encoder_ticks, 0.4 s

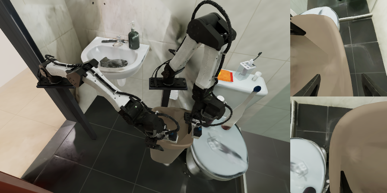R joints -143 111 27 9 22 45, -243 -415 -84, -42 16 -90, 21 98 8, 5. L joints -120 165 134 -22 -12 -5, -305 -277 -66, -13 -61 -78, -94 34 -11, 73. Camera -578 -194 600, 63 1 -77, 2 -100 0
427,3309,2354,2147,2301,2566,5,681,3925,3572,1799,1916,1996,73

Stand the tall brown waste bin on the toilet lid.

479,3274,2389,2112,2303,2562,0,664,3701,3290,1874,1905,1978,74
